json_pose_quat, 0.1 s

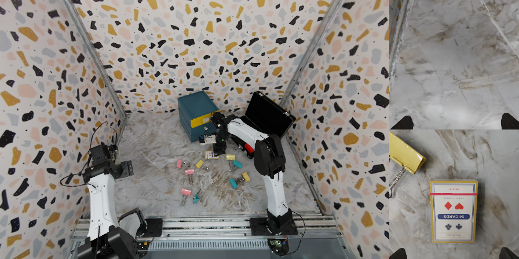R 384 -68 84, 0 20 -98, 100 0 0, 80. L 214 397 164, 44 12 -89, 26 -96 0, 76. Camera -123 51 877, 64 0 -77, -1 -100 -1
{"right": {"position": [0.384, -0.068, 0.084], "rotation": [0.073, -0.703, -0.704, -0.070], "gripper": 0.080}, "left": {"position": [0.214, 0.397, 0.164], "rotation": [0.030, -0.963, -0.130, -0.233], "gripper": 0.076}}

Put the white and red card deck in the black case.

{"right": {"position": [0.398, -0.051, 0.056], "rotation": [0.062, -0.703, -0.702, -0.097], "gripper": 0.085}, "left": {"position": [0.214, 0.397, 0.165]}}
